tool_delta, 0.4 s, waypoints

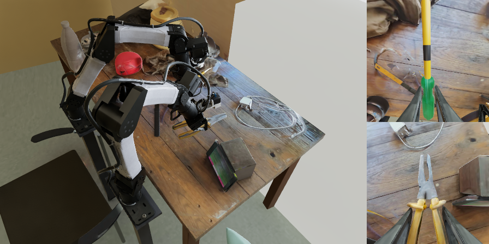R 70 800 706, 48 85 19, 35 1 -94, 53. L 11 775 893, 12 99 12, 73 0 -68, 22. Camera 891, 0 75 66, 100 0 0

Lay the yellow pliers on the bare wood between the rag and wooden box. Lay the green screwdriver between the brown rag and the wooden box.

R526459551522494459460 L502479538494497547478
